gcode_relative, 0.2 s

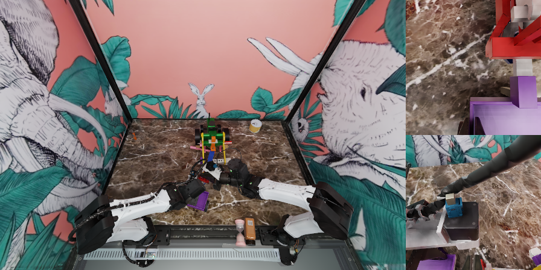R 223 58 164, 28 89 -36, 96 -28 4, 1. L 182 115 60, 48 -15 -86, -30 -95 0, 3. Camera -118 71 880, 63 -2 -77, 0 -100 2

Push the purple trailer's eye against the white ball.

T1 G91 G1 X-0.1 Y-0.2 Z-0.6 A0.0 B0.0 C0.0 S2.0
T2 G91 G1 X0.0 Y0.0 Z0.0 A0.0 B0.0 C0.0 S0.0
